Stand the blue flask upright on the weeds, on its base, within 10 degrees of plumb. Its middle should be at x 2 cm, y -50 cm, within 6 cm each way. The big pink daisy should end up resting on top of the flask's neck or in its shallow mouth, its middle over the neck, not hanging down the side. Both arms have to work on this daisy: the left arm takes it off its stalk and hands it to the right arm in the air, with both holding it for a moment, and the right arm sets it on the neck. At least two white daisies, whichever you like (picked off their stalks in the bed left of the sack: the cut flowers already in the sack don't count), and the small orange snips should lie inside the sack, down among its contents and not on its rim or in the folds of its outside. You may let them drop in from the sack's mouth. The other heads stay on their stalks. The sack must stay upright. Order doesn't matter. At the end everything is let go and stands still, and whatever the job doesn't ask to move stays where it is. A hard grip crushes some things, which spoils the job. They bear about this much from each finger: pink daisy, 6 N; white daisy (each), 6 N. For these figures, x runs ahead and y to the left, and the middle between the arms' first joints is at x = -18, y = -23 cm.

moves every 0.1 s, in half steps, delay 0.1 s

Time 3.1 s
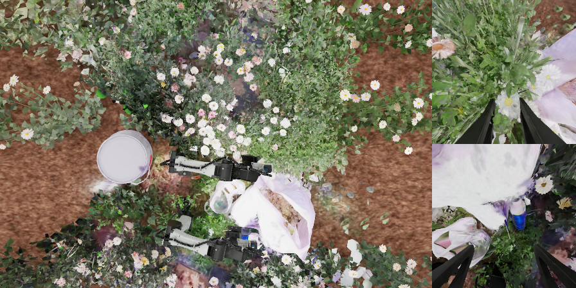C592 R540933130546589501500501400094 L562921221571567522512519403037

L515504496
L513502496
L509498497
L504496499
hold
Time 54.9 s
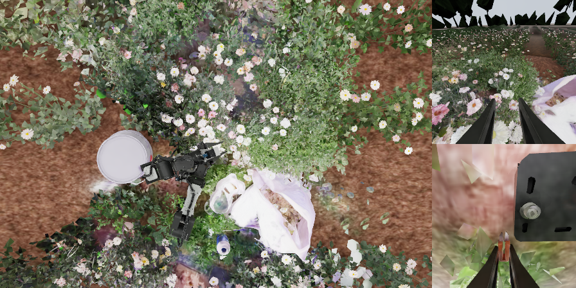C592 R485999193496600499502501600015 L517869239592519535536500407036

R500498500500500500495
R500498500500500500505
hold
hold
hold
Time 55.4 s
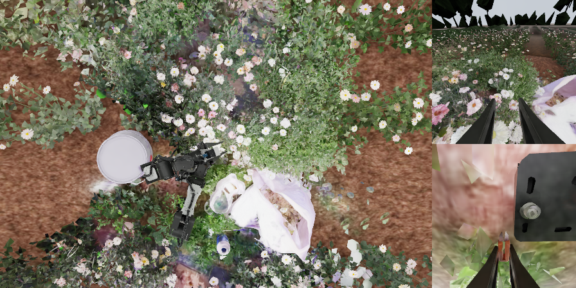C592 R485999193496600499502501600016 L517869239592519535536500407036

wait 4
R496482489496500501500
R493466481489500504500
R490422474487500506500
R489382472487502504500
R491346468500518500500
R491332456509534495500
R493334434517562495500
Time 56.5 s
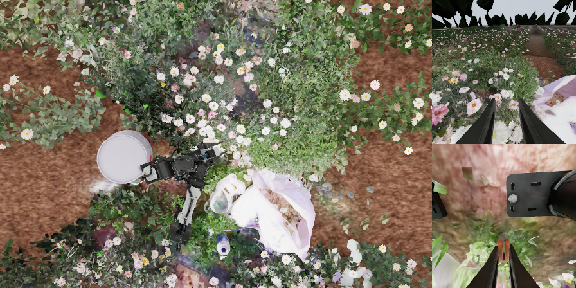C592 R486991194497600501505499600015 L517869239592519535536500407036

R495340422521582494500
R502354419529602497500
R509364424535612500500
R523380439538618505500
R534390455541620507500
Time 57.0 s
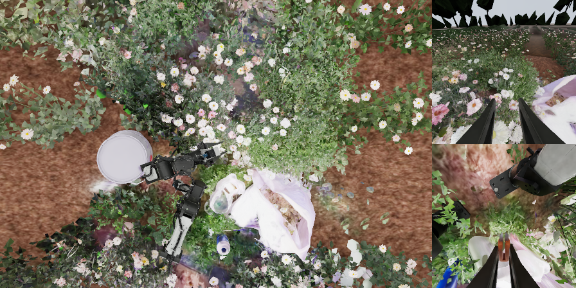C592 R487957184509596528557472577016 L517869239592519535536500407036

R550402472545620510500
R560408482547620508500
R573410486549618509500
R580410485552616507500
R593412482554616505500
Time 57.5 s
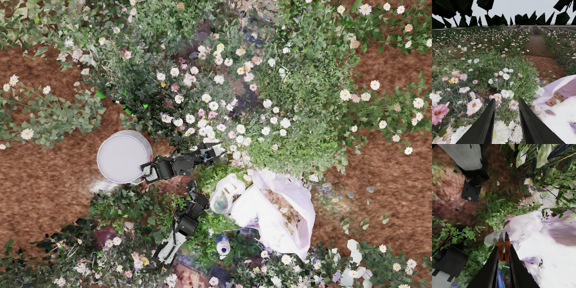C592 R496941180526588539592465518016 L517869239592519535536500407036

R600416483556616504500
R615416479559616500500
R629414482562614495500
R650408475563612489500
R661402471562610480500
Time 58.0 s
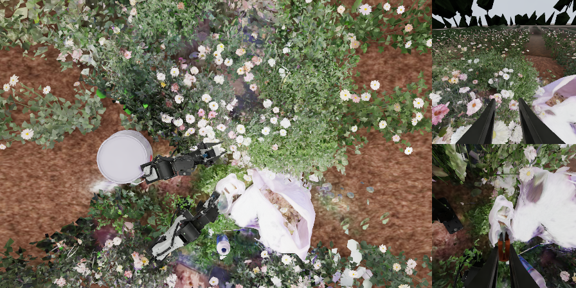C592 R515928172550580533575479438016 L517869239592519535536500407036

R671396461555598473500
R672392457550586468500
R678394448541576462500
R676390443536568458500
R684406445528560456500
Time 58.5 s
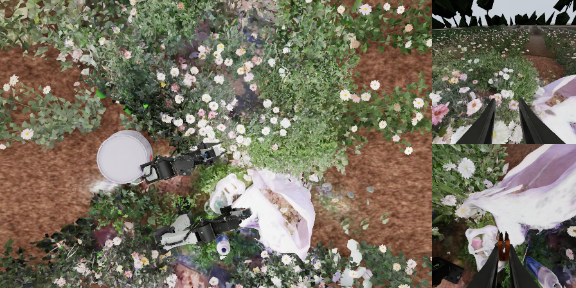C592 R543919164566573518533494406016 L517869239592519535536500407036

R690420446522558457500
R693446454515550460500
R694462459509546461500
R690476460505542462500
R687484462502540464500
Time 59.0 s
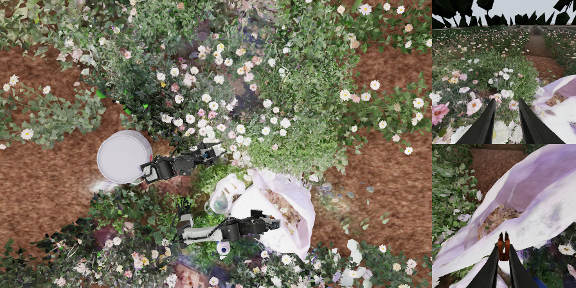C592 R576917157575566502503499400016 L517869239592519535536500407036

R675486463502538466500
R663488463502536468500
R627478469501528470500
R596470474501520472500
R559460478501514474500
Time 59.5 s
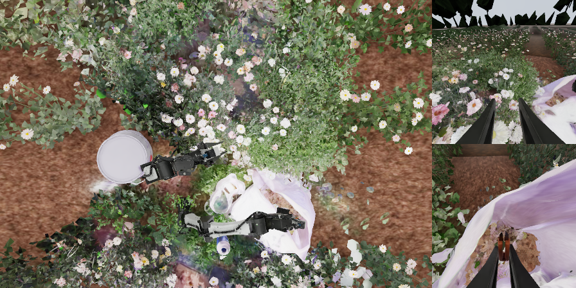C592 R603925154577562489488498401016 L517869239592519535536500407036

R542460479500512476500
R534466480499512480500
R534466480499512480500
R532468479499510480500
R530472479499510482500
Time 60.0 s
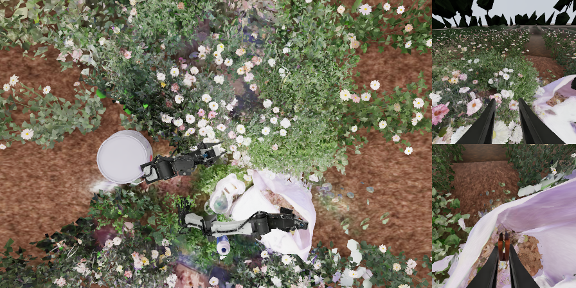C592 R606924154579560489486500401016 L517869239592519535536500407036

R528474480499510482500
R527474482499508484500
R523478486500506486500
R518484491502502490500
R511494496
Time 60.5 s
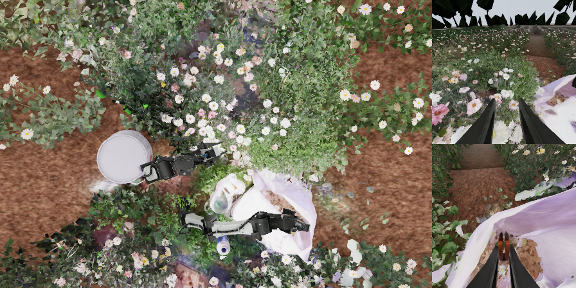C592 R609921152582555484482500402016 L517869239592519535536500407036

R506496501
R503498507
R501500508
R501500508
R501500508
R501500508
R499500508
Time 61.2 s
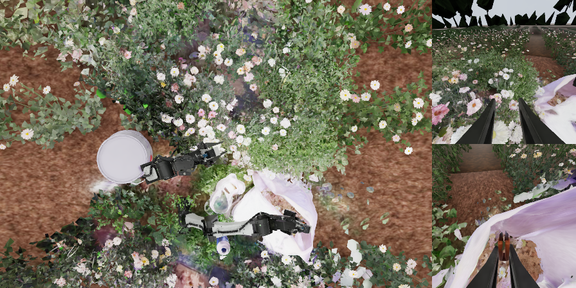C592 R610920150583554484480500402016 L517869239592519535536500407036

R499500508
R499500508
R499500508
R499500506500498500529
R499500506500498500529
R497502506500498500518
R497502508
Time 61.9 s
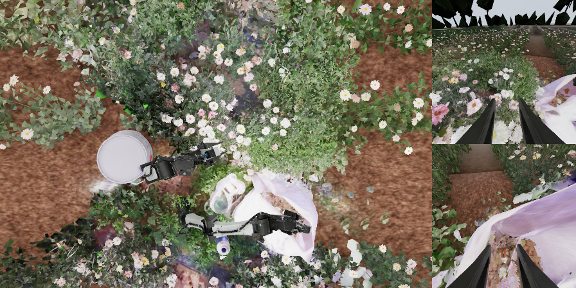C592 R610920150583553483480500402041 L517869239592519535536500407036

R497502508
R497504508
R497504508
R497504508
R495502507
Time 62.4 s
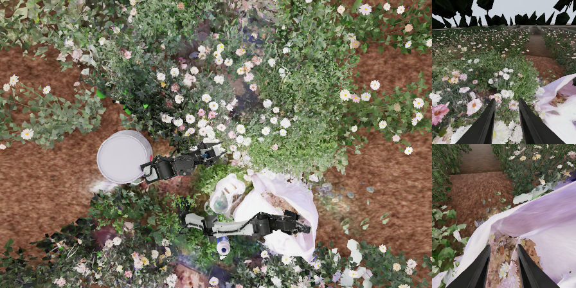C592 R610920150583552483480499402042 L517869239592519535536500407036

R495502507
R495502505
R495502505
R495502505
R495502503
R495502503
R495502503
R495502505
R495502503
R496502501
R496502501
R496502501
R496502501
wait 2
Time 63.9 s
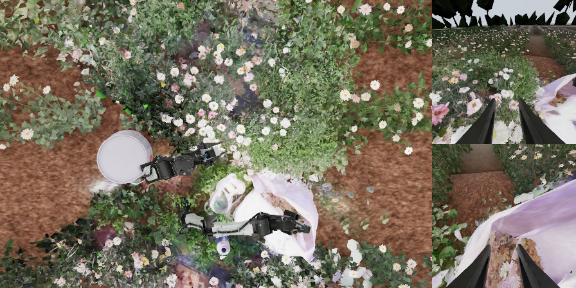C592 R610920150583553484481500402042 L517869239592519535536500407036

hold
R488488500499498494500
R478474500500494488500
R443454490496488477500
R417414473493488460500
R380386465490486452500
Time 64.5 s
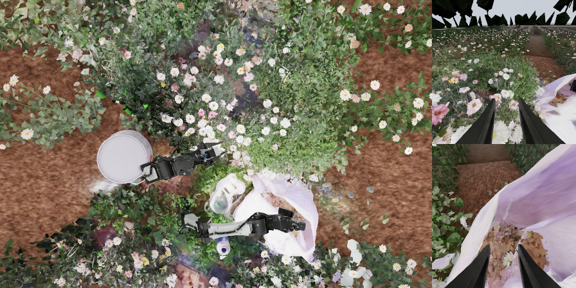C592 R602928154580559495491505401043 L517869239592519535536500407036

R368364453488484443500
R361374445493484438500
R361398447496482440500
R366424444507480438500
R370432443516478434500
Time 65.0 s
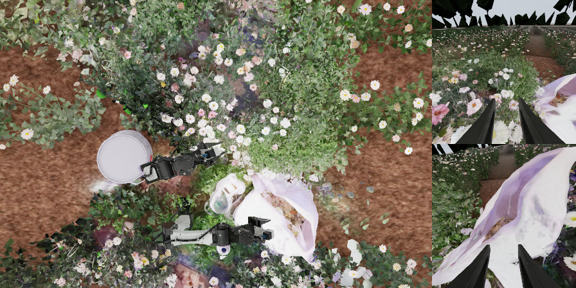C592 R569916148591539513508512401043 L517869239592519535536500407036

R379446438524478433500 L490506512498490502500
R386450442528478434500 L479512525493480503500
R398456446529480438500 L454524555487458506500
R404462447526482444500 L429534581480438509500
R419466451518490452500 L410540598476424510500
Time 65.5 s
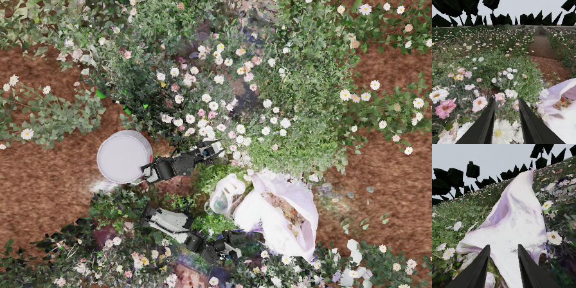C592 R541918131597502526524534409043 L512871246584521550552498414036

R433468454511496461500 L406538595474424510500
R448460471502500466500 L437532568479446506500
R456454474498504467500 L469530549481466507500
R471466469499512473500 L498530526483488505500
R484480455501518480500 L499524516487494504500
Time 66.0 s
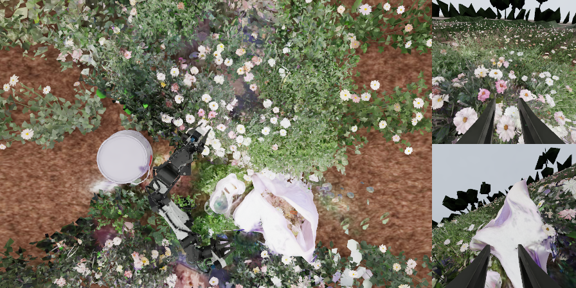C592 R531920126595488530533541415043 L498872260558526577581494441036

R495480457501520484500 L499520508489496504500
R501476458502520486500 L502518502491500503500
R504472464500520486500 L504516499491502503500
R504472464498522486500 L504516501491502503500
R505474462500522486500 L506516499493502503500
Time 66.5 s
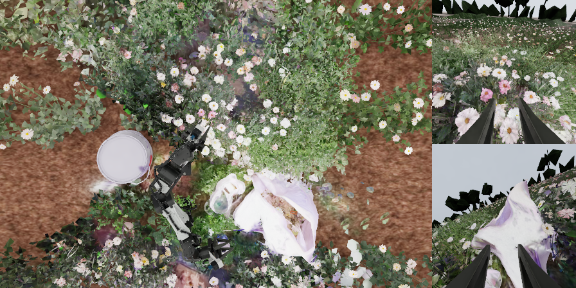C592 R528920125594486531534540415043 L498873261556528578582493444036

R505474462500522486500 L506512501494502501500
R507474463500522486500 L504508503
R506476465502522486500 L501506504
R505478468504520489500 L503504505
R504480474502516490500
